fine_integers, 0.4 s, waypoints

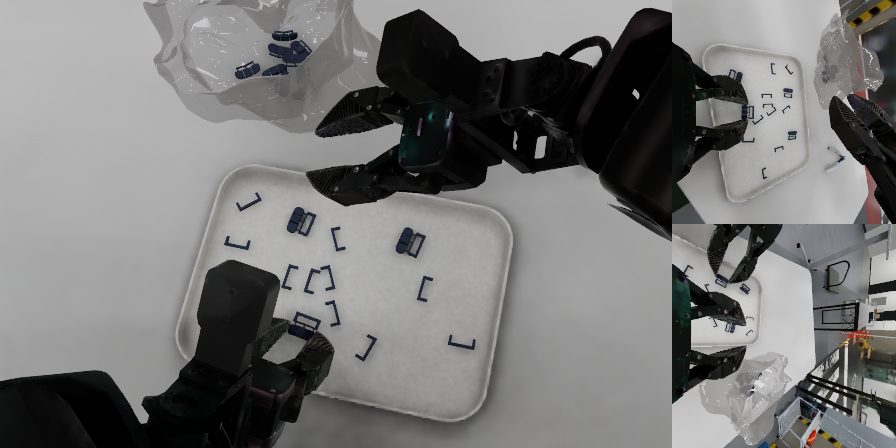R 507 68 136, 17 78 -61, 98 -18 5, 37. L 368 94 33, 57 -24 -79, -35 -94 3, 27. Camera 152 -6 852, 37 8 -92, 3 -100 -7
50749,6774,13612,-18356,-15776,-9578,3691,36844,9400,3268,27994,-4842,9560,2721

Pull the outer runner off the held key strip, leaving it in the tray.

45911,3556,10262,-15382,-18723,-7329,3722,38173,8769,4398,25049,-9089,10099,1622
